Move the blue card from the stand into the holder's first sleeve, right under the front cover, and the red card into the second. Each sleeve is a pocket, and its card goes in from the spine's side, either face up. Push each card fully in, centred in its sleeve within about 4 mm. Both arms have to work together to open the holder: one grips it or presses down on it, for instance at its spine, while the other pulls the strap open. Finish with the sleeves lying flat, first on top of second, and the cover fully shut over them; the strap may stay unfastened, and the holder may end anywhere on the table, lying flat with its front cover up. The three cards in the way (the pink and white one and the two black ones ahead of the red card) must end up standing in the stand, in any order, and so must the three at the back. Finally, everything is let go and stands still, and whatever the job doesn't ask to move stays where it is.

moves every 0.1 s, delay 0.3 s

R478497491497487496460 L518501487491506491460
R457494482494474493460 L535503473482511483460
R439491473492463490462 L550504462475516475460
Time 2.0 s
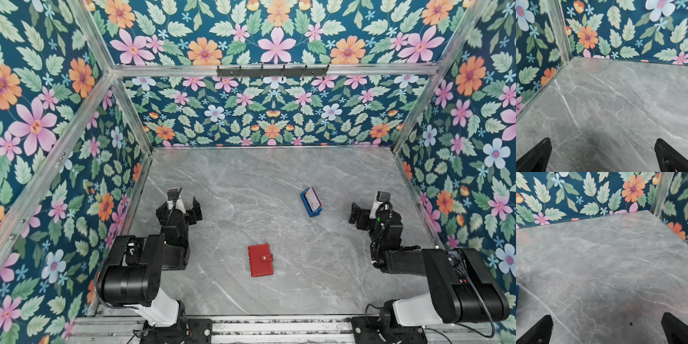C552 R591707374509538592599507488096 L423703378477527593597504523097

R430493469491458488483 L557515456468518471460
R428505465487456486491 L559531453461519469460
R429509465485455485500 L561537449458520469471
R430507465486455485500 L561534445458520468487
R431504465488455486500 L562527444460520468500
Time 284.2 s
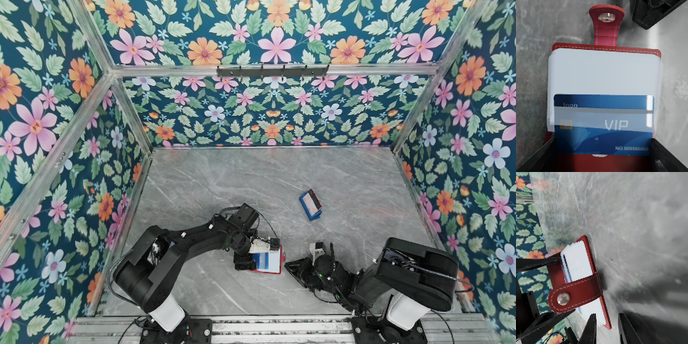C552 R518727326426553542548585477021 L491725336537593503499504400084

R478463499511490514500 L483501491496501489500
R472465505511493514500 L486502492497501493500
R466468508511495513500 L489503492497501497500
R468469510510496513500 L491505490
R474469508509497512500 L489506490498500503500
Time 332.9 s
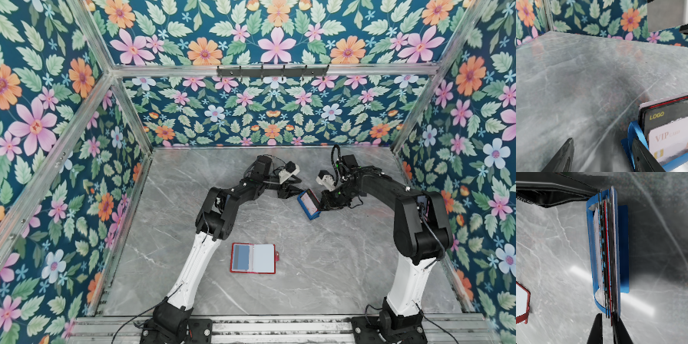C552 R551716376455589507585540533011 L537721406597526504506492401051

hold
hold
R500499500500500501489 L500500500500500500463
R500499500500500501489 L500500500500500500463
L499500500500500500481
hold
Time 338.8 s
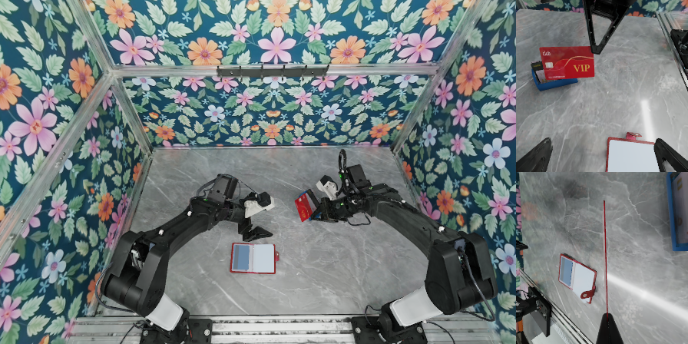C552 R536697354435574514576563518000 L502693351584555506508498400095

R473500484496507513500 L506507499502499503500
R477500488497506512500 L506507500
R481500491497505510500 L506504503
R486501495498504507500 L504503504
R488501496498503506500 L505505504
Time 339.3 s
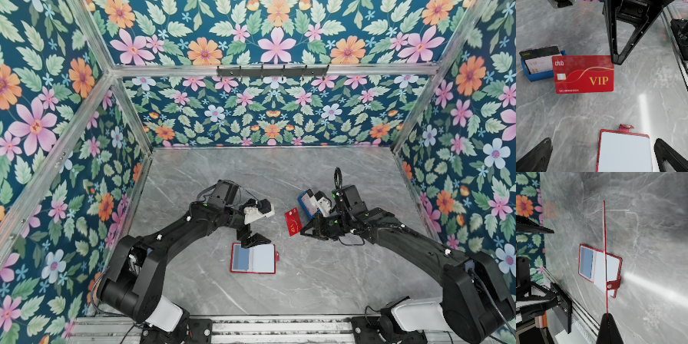C552 R527698343425565513566574511000 L502696347581558506508498400095

R489503495499503505500 L505507504
R490504493499503505500 L506508503
R490504493499502505500 L506510503
R491504495499503504500 L506510503
R491504496499503504500 L507509503
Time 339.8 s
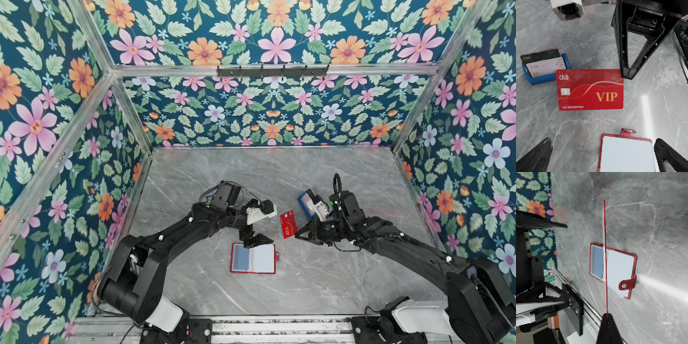C552 R523697340422560514562578507000 L504696348582557507509500400095

R493505496499502503500 L505508504
R495504499500502502500 L503507504
R497504501 L502506504
R497505501 L501505503
R498506501 L501505503
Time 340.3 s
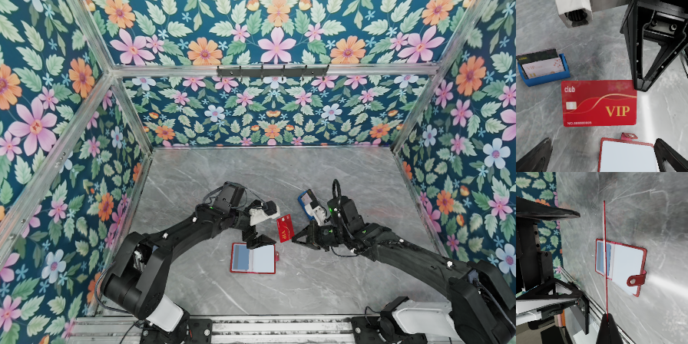C552 R521697337419557514558581505000 L506698348582557507509499400095

R498506500 L501504502
R499506501 L501503501
R499504501
R499503502
R500503501
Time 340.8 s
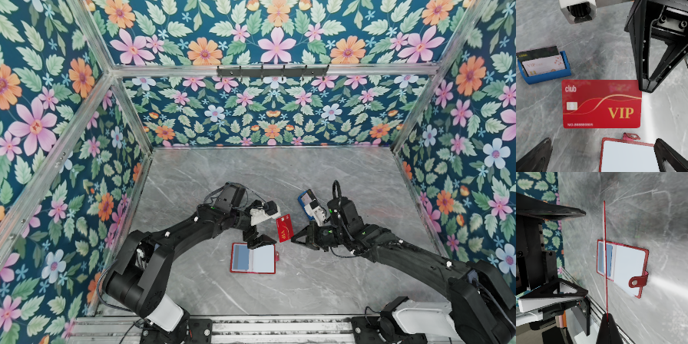C552 R520698337419557515558582505000 L506699348581559507510499400095

R500503500
R501503499
R501503499
R501502499
hold
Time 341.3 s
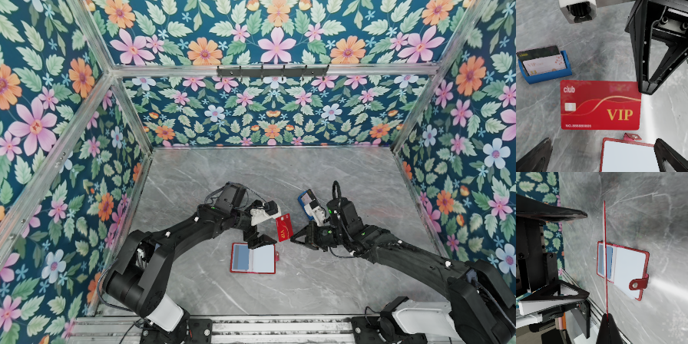C552 R520698338419556516558582505000 L506699348581559508510499401095

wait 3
L503502501
L507505501501500500500
L509506502502500500500
L509506503
L507505504503499499500
L507504505503499499500
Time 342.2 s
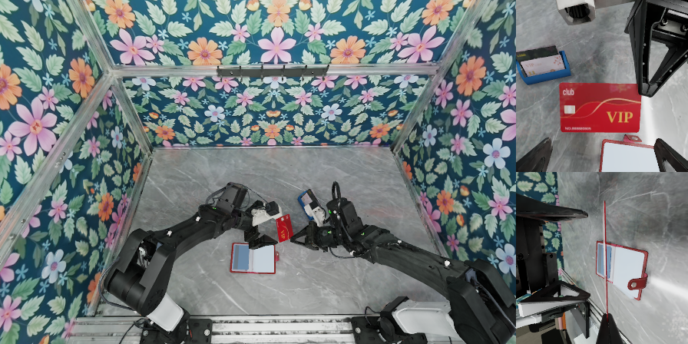C552 R520698338419557516558581505000 L508701348581559507509500400095

L507504504503499499500
L507504505503499500500
L505503504
L502502504
L500500503
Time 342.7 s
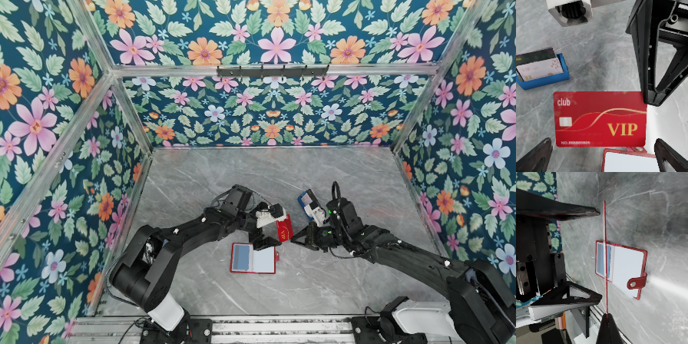C552 R520698338419557516558581504000 L511703349581558508509502400095

L500500502
hold
hold
hold
hold
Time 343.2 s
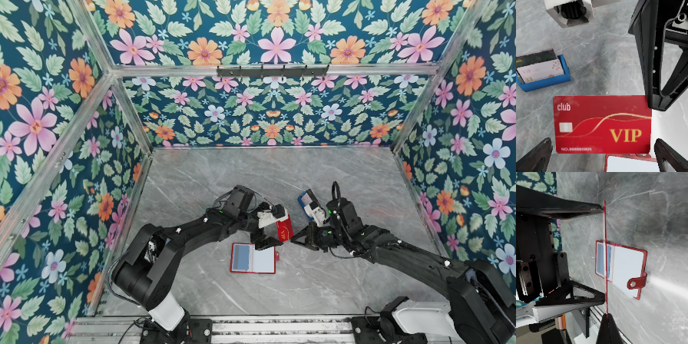C552 R520698338419557516558581504000 L511703349581558510509503400095

hold
L500501500
L500503500
L500502500
L500502500
hold
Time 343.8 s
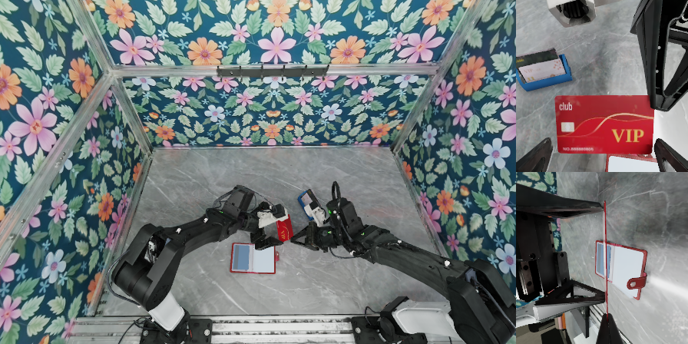C552 R520698338419557516558581505000 L511703350581558510510504401095

hold
hold
L500501500500500500483
L500501500500500500483
L500500500500500500490
L499500501500500500494
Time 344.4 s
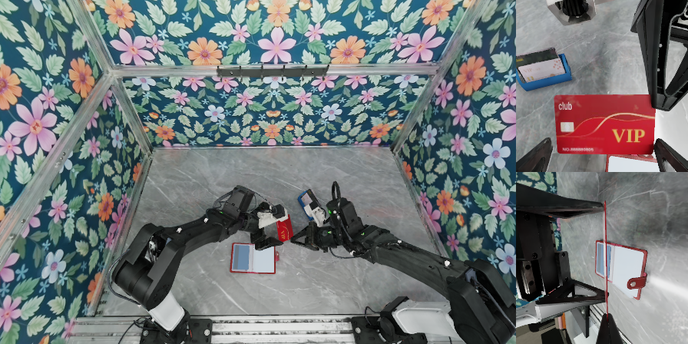C552 R520698338419557515558581505000 L511704349581558510510504401088

L500500501500500500494
L500500501500500500494
L500500501500500500504
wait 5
R499499500500500501518
R499499500500500500518
R499500501500501500513
R500500501 L500498500
L500497500
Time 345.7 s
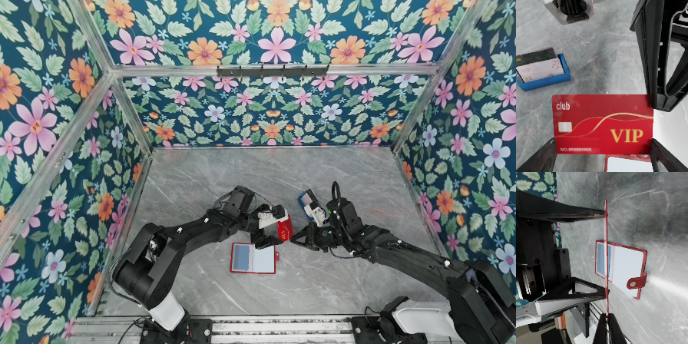C552 R520698337419557515558581505016 L512704349581558510510503401085

L500497500
R507496495 L498499499
R513492488 L496501499
R504501485499510501500 L484508496500501501500
R492513486497518502500 L472514493500501503500
R481526489494525502500 L456519486500503509500
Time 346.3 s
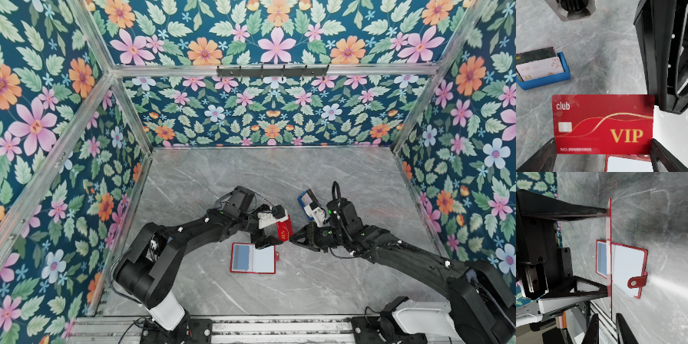C552 R521697336419556515557582505016 L512704349581558510510503401085

R477525499495532504500 L449517478499506515500
R476518509497537506500 L446514472499509518500
R477515513499539507500 L443518468498509522500
R478514515499541508483 L441522466497509524500
R479513515500542509483 L441524464496509525500
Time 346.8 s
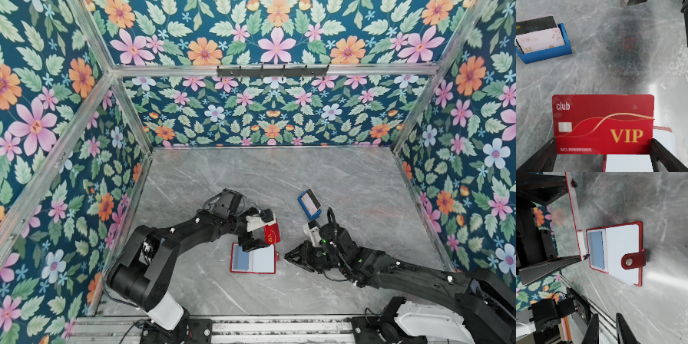C552 R514708325424559525558580488016 L497710348574567510509504401085

R484514516500538509495 L449524466495508523500
R488513518501534509500 L457522469495507520500
R494510522503526509500 L472518475496506514500
R496510520504518509500 L482515481497504510500
R500509517504511507500 L490512485497503507500
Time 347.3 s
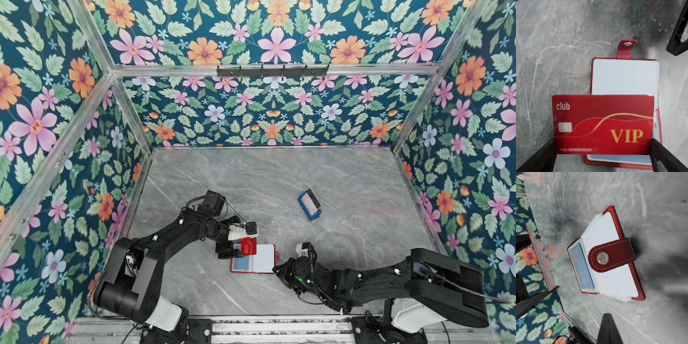C552 R506721322438561548550579465000 L479716341554584505501505400085

R501508512504507505500 L495511488497501506500
R509512507502505499500 L497511489497501506500
R515518503500504493500 L499513489497501506500
R515516503499504492500 L499511490496500504500
R515516502499504492500 L498510490496499503500
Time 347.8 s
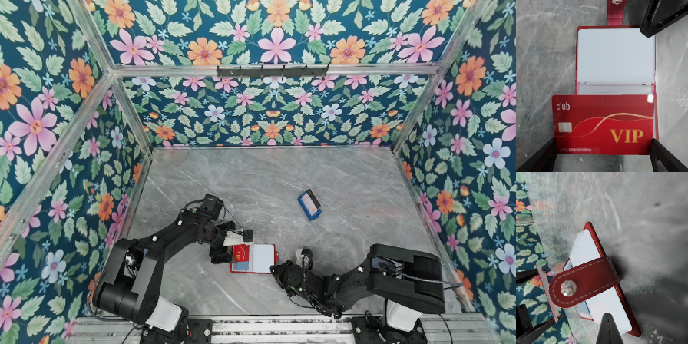C552 R504726326440557556541582461000 L475719338546589504498505400085

R515516502499504492500 L498507491496499502500
R515516502499504492500 L498506491496499501500
R515516503499504491500 L498506491496499501500
R515516503499504491500 L498506491496499501500
R514515502499503492500 L499505492496500501500
